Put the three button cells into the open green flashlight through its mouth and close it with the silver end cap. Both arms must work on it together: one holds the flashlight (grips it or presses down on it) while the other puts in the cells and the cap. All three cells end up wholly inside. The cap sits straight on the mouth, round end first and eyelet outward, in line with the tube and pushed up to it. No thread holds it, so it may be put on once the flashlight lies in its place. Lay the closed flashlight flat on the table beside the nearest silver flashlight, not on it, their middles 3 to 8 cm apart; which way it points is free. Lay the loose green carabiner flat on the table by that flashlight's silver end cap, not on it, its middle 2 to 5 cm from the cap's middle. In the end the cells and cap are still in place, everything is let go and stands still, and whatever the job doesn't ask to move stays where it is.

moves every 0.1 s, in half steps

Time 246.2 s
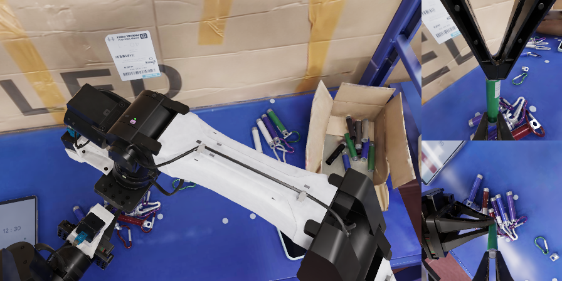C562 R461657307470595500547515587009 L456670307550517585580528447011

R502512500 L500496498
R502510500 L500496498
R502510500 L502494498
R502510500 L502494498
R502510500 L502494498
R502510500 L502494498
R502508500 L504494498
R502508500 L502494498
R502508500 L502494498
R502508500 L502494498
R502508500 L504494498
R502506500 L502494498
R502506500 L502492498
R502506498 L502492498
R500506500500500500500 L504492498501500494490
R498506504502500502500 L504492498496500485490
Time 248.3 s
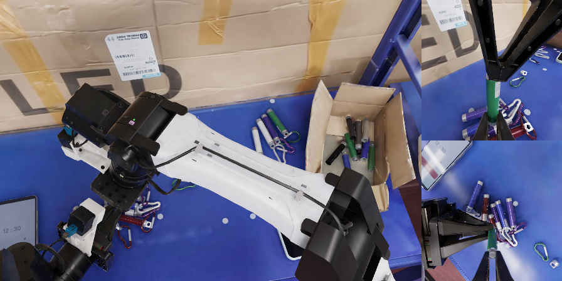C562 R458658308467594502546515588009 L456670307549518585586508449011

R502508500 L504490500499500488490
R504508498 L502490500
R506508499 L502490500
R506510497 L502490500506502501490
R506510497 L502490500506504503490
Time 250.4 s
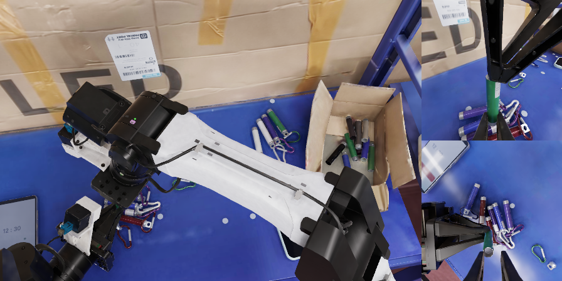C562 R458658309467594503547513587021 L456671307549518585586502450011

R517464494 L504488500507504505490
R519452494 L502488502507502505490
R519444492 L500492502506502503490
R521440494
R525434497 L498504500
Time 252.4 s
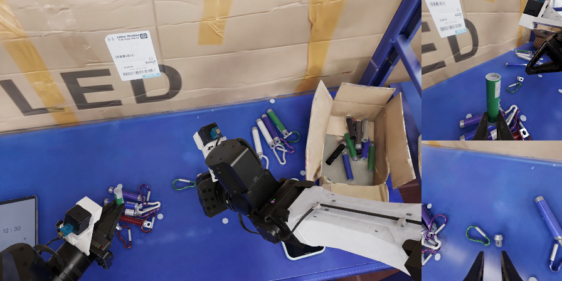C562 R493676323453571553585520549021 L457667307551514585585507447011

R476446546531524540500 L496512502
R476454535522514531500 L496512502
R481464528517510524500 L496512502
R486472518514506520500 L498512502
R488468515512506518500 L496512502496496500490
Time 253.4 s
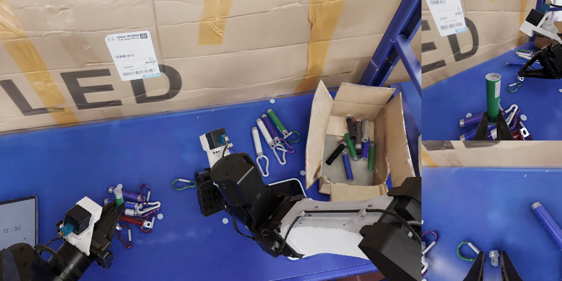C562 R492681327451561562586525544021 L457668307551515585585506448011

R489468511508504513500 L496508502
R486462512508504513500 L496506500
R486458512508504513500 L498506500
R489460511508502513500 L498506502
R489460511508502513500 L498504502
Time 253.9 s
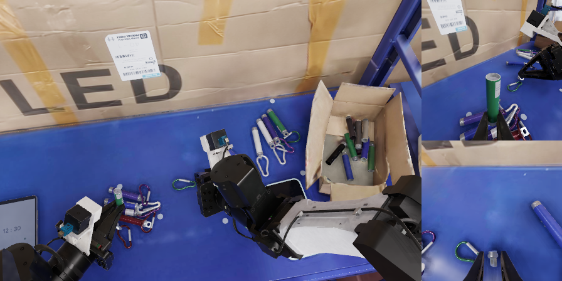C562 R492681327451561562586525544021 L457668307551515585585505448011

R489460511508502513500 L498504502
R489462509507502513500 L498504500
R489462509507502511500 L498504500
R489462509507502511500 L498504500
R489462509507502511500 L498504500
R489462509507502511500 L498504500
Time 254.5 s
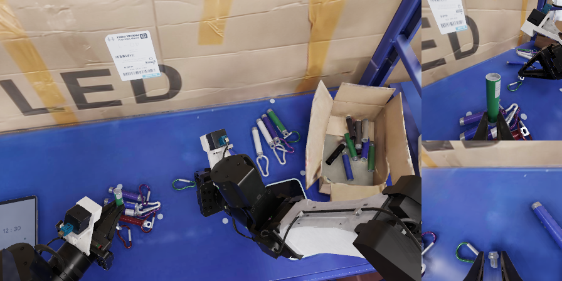C562 R492681327450560562586525544021 L457669307551516585585505448011

R489462509507502511500 L498504500
R489462509507502511500
R489464509507502511500
R489464509507502511500
R491466507507502509500
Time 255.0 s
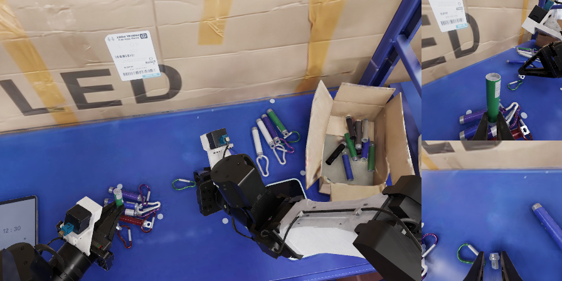C562 R492680328450559563586526544021 L457669307550516585586505448011

R491468507505502509500
R493470505505500507500
R493470505505500507500
R491470505505500507500
R493470505505500507500
R491470505505500507500
R491470505505500507500
R491470505505500507500
R491470505505500507500
R489468505505496507506
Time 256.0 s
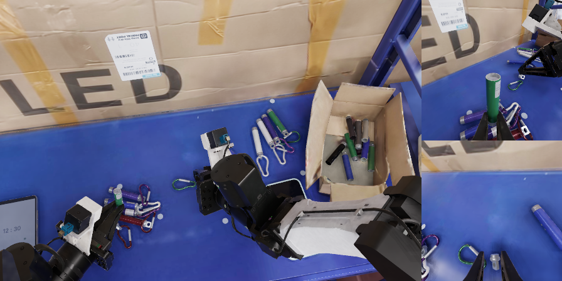C562 R491679328449558564586527544022 L456669307550516585586505449011

R489470505505490505506
R490478503503490504500
R492486503502492502500
R492490501502494502500
R494490503
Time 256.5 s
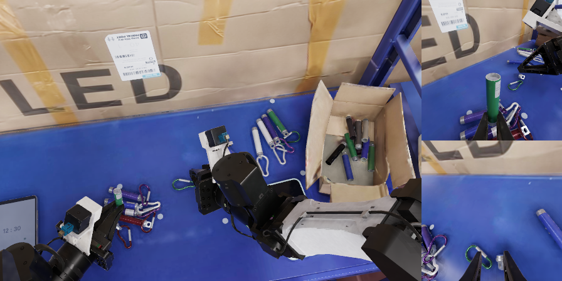C562 R490677328447557562584528546026 L456669307550516585586505449011

R496490503
R495490505
R495490505
R495490505
R495490505
R495490505
R495490505
R497490506
R498492502
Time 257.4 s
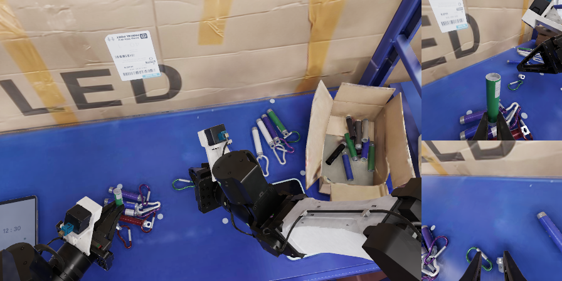C562 R490677328446556562584528547026 L456669307550516585586505449011

R498494502
R498496500
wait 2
R502498502
R505498507
R505498507
R503498504
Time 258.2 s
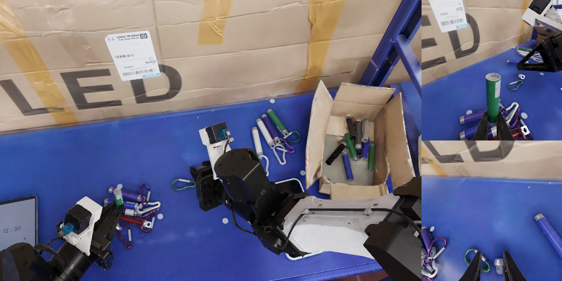C562 R491676329446556562584528547026 L456669307550516585586505449011

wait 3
R500504498498502498500
R502510496
R505516495497502496500
R507516495495502495500
R509522495495502493500
R509528493493502491500
R511534491491502491500
R511532491491502491500
R511536491491502491500
R511540491491502489500
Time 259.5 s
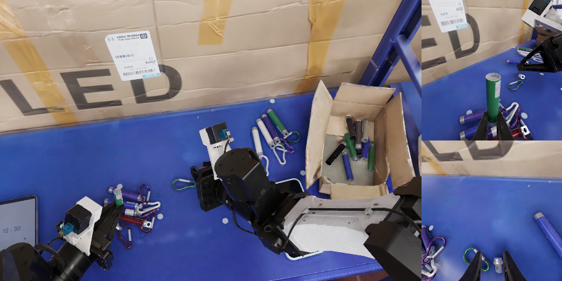C562 R491677329446557562584528547027 L456669307550516585586505449011

R511544491489502489500
R513548492489502489500
R513552492489502489500
R513556490490502487500
R511556489488502486500
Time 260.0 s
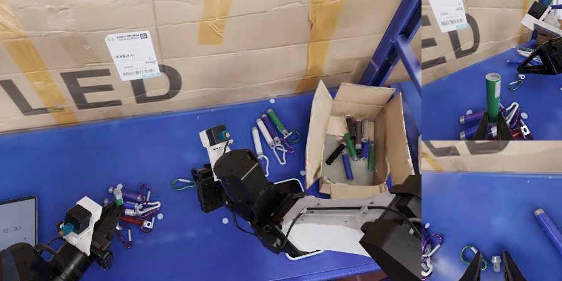C562 R491679328447559561584527547027 L456669307550516585586505449011

R513554490489502489500
R513554490489502489500
R513554490489502489500
R513554490489502489500
R513552490489502489500
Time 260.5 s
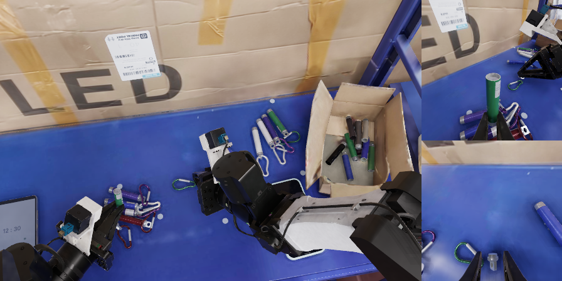C562 R492682328448561560585526546027 L456669307550516585586505449011

R513552490489502489500
R514552488489502489500
R513546490489502489500
R513544490491502489500
R513544490491502489500
R513544490491502489500
R513544490491502489500
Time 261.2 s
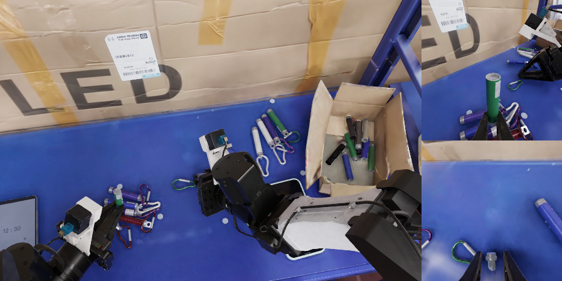C562 R492683328449562559585526546027 L456669307550516585586505449011

R513544490491502489500
R516544488489502489500
R500500500500500500500
R500500500
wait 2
R500496498
R498492498500500500500
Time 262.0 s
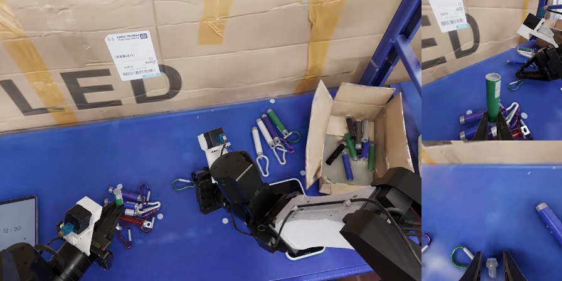C562 R491683329449561560585526546027 L456669307550516585586505449011

R499492494
R499492490500498500500
R501496488498498498500
R502500484497498496500
R502498486
R502500486496498498500
R502500486
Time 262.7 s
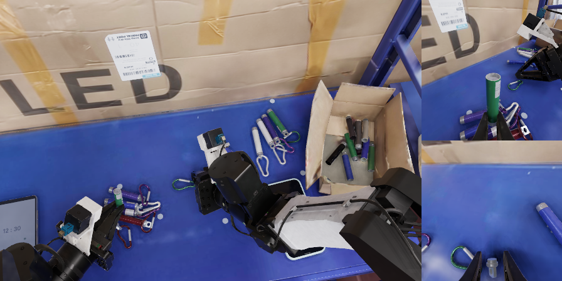C562 R491683329449561561585525546027 L456669307550516585586505449011

R502498486
R502498486496496498500
R502500486496496498500
R502498486
R502498486
R504500486
R504498486
R504500486
R504498486
R504498486
R504498486
R504498486
R504498486
R503498488
R501498492
R500498496
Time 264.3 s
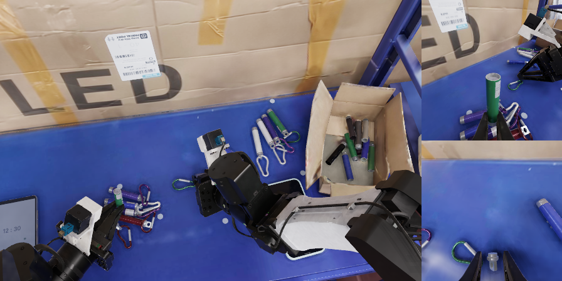C562 R491684328450563559585524546027 L456669307550516585586505449011

hold
hold
R500498498500500502483
R500498498500500502483
R498496500500500502492
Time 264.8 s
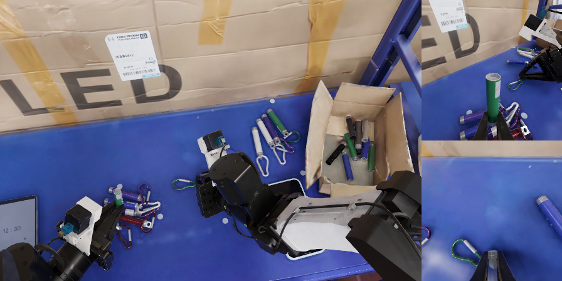C562 R492684327450564559585524546012 L456669307550516585586505449011

R498494502
R498494504
R498494504
R498494504
R498494504
R498494504
R498496504
R498496504
R498496504
R498496504
R498496504
R498496504
R498496504
R498496504
R498496504
R498496504
R498496504
R498496504
R498496504
R498496504
R498496504
R498496504
R498496502
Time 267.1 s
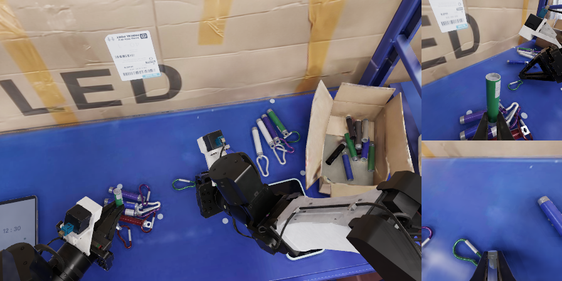C562 R491684327450564558585525547012 L456669307550516585586505449011

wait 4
R500484502 L506498501497504508490
R500470500 L512496501494508515490
R500448500 L522496505488514529490
R502430500 L528504505482516536490
R516432502501494494500 L532518500473518541490
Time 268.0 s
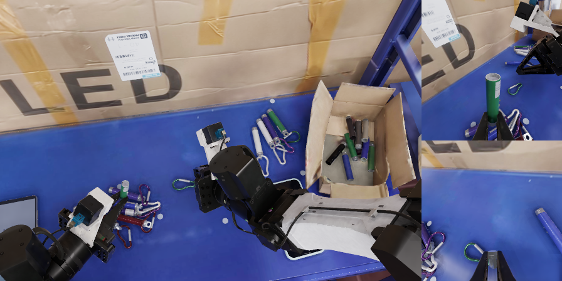C562 R491675328448561560584526547012 L460663309553523582580520443011

R532444502497488488500 L533534492467518542490
R556472503499476478500 L532542488463516544490
R573492509500468470500 L530540483463516544490
R582502508500460466500 L528534483464516546490
R578506501502452466500 L526528485466518548490
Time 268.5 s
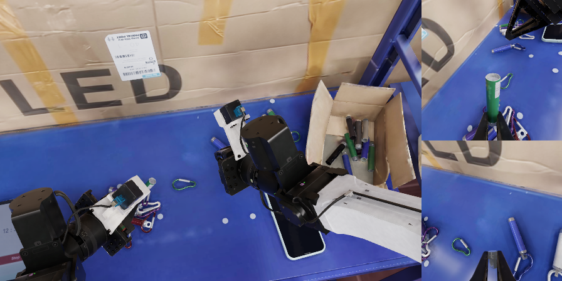C562 R503668332449566555581517556012 L467664309552549570564532430011

R573500499504446466500 L524524487468518549490
R569494496504444468500 L522522486470518549490
R559494495503448472500 L518522484472522547490
R552496490503452476500 L514520484475528543490
R529502479500462482500 L510520485475532541490
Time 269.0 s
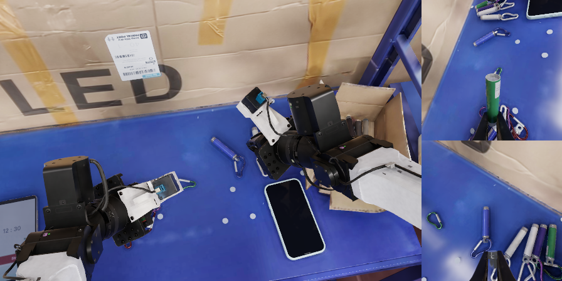C562 R517666337448572545567502574012 L472664310545570556542538418011

R511504475497472490500 L510524483475536539490
R499502478497482494500 L512524481475538537490
R496498481496488498500 L514522482476540535490
R497496488498490498500 L514520482476542535490
R497496490498492500500 L514518482476542535490
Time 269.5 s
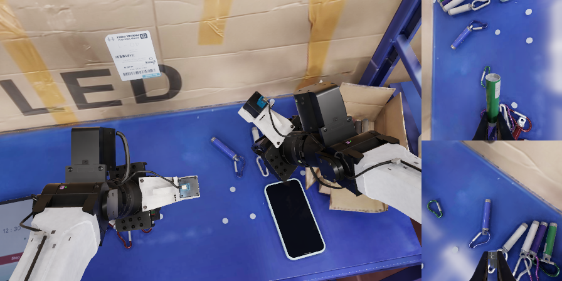C562 R518667335448575541562500578012 L476666310539584538512536408011

R497496490498494500500 L515518480476542535490
R497496490498494500500 L513520477475542537490
R497496490 L513520477475542537490
R497496490 L511520477475542537490
R499496490 L507518479475542537490
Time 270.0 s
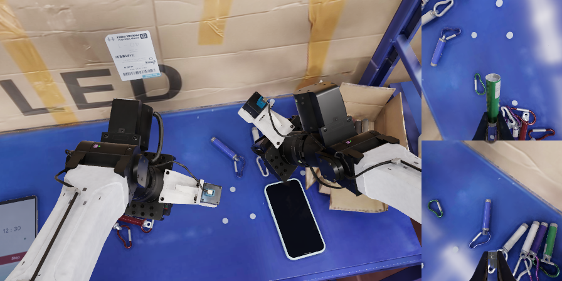C562 R518667335448575541562500579012 L480667311527594521480527406011

R499496490 L505518478475542537490
R499494492 L503518476473542537490
R499494494 L501518476473542539490
R499494494 L499518474473542539490
R498494496 L495520473473540539490
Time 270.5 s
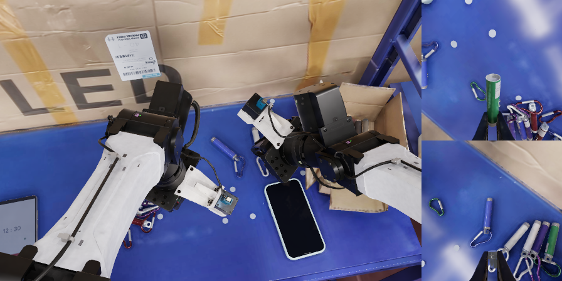C562 R518668335447575540561500579012 L484668312510599509451513414011

R498494496 L495530475476530529490
R498494496 L495536477479518522490
R498494496 L496538479484510514490
R498494496 L498534484487506510490
R498494496 L500532486489504507490
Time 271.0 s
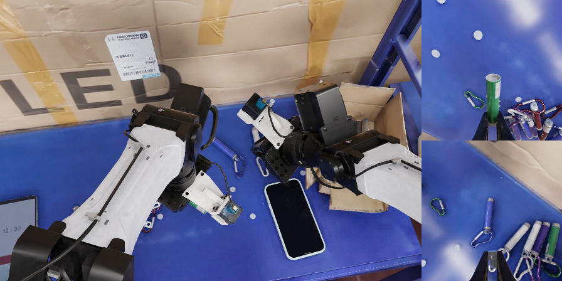C562 R518667335447575540560501580012 L484672312502600504442504419011

R498496496 L498534484487502507490
L496536483487502505490
L496538481487502505490
L496538481487502505490
L496532481487502505490
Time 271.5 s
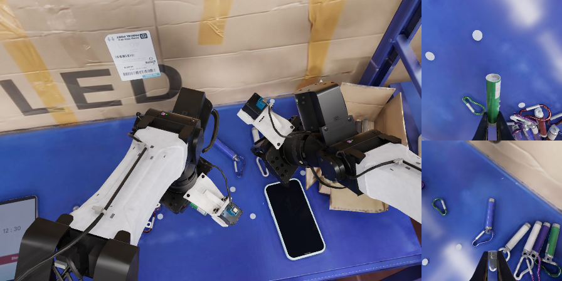C562 R518667334447575539560501580012 L484676312501600504442504419011

L496526481487502505490
L496520481489502505490
L496518479487502505490
L496516479489502505490
L498512482490502503490
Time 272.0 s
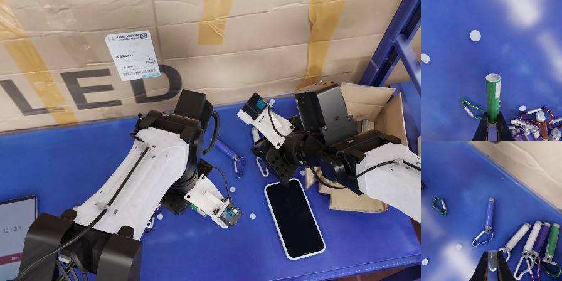C562 R518667334447575539560501580012 L484677312501600503442503419011

L498512484492502503490
L496512483492500503490
L496510483492500503490
L498510484492500503490
L498508486492500503490
L498508486492500503490
L498508486492500503490
L498508486492500503490
L498508486492500503490
L498508486492500503490
L497506488494500503490
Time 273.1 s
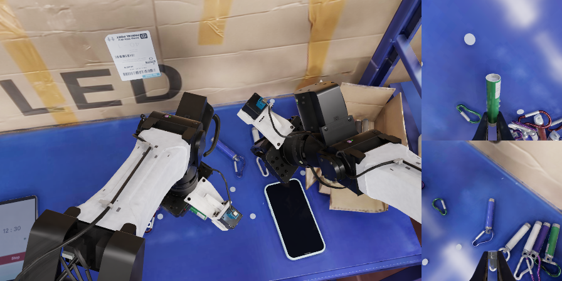C562 R518667334447575539560501580012 L484679310500600500441500419011

L499502492
L498500496
L498500496
L498500496
L498500496
L498500496
L498500496
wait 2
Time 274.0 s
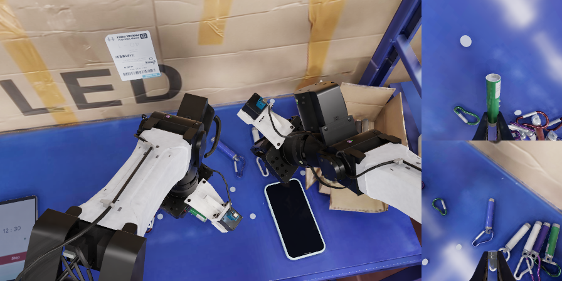C562 R518667334447575539560501580012 L484679310499600499441499419011

hold
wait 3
L500504500498500500490
L500510498
L498510498496500500490
L498512498496500500490
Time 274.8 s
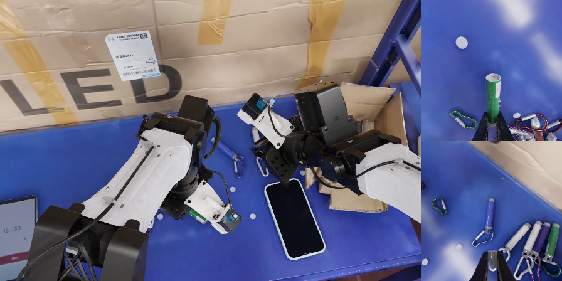C562 R518667334447575539560501580012 L484680309499600497441497419011

L498514498496500502490
L500512498
L498512498496500500490
L498514498496500500490
L500512498
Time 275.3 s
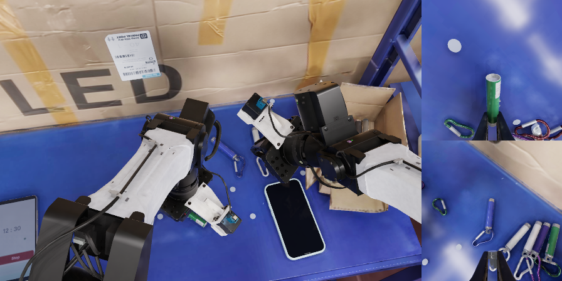C562 R518667334447575539560501580012 L484683308498600494441494419011

L500514498496500500490
L498514498496500500490
L498512498
L498514498496500500490
L500500500500500500490
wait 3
L500500500500500500514
